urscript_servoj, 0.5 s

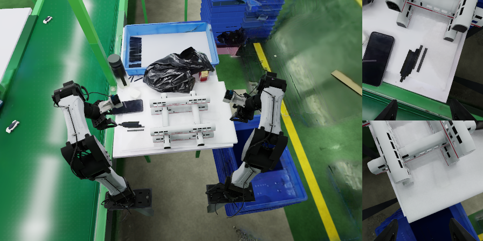R joints -21 96 90 -85 -30 -91, 306 -257 192, 16 47 -87, 94 -35 -2, 66. L joints 24 98 93 -87 29 93, 305 273 193, 16 -46 -87, -93 -36 2, 65. Camera -145 -2 990, 47 -2 -88, -6 -100 0
servoj([-0.3710, 1.6796, 1.5766, -1.4876, -0.5201, -1.5848]) # right
rq_move(78) # right
servoj([0.4153, 1.7056, 1.6172, -1.5217, 0.5100, 1.6198]) # left
rq_move(80) # left

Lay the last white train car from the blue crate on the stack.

servoj([-0.3708, 1.6739, 1.5793, -1.4919, -0.5167, -1.5822]) # right
rq_move(77) # right
rq_move(76) # left
